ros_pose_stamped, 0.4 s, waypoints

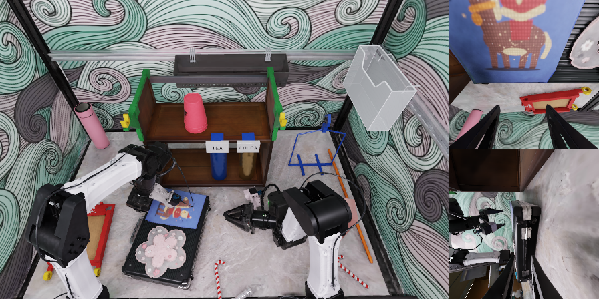R 278 -63 61, 21 95 -22, -4 -22 -98, 26. L 311 220 117, 6 28 -96, -98 20 -1, 70. Camera -127 -54 880, 65 0 -76, -1 -100 -1
right_pose: {position: {x: 0.2781, y: -0.0630, z: 0.0606}, orientation: {x: -0.777, y: 0.082, z: -0.070, w: 0.620}}
right_gripper: {position: 0.0265}
left_pose: {position: {x: 0.3113, y: 0.2198, z: 0.1169}, orientation: {x: -0.627, y: 0.765, z: 0.090, w: 0.116}}
left_gripper: {position: 0.0705}

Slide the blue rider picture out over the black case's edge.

right_pose: {position: {x: 0.2721, y: -0.0611, z: 0.0632}, orientation: {x: -0.773, y: 0.074, z: -0.060, w: 0.627}}
right_gripper: {position: 0.0259}
left_pose: {position: {x: 0.3113, y: 0.2198, z: 0.1166}, orientation: {x: -0.627, y: 0.765, z: 0.090, w: 0.115}}
